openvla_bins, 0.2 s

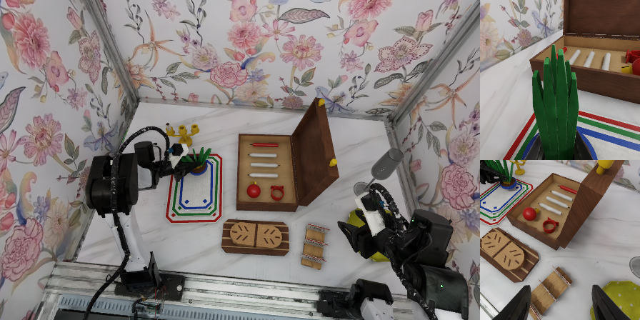R 284 154 690, -41 -28 87, 87 -41 28, 56. L -157 4 976, 90 -21 38, 38 81 -46, 23. Camera 899, 2 -54 -84

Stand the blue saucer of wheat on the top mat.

128 128 128 128 128 128 154 128 128 128 127 128 128 60
